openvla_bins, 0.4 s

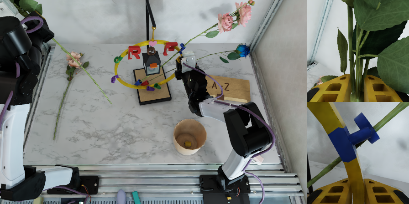R 123 -188 947, -19 -84 50, 97 -23 -1, 10. L -331 -229 604, -23 -80 56, 85 -45 -28, 11. Camera 950, 1 -50 -87

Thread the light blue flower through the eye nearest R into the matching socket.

128 128 128 128 128 128 0 118 109 82 172 127 114 0
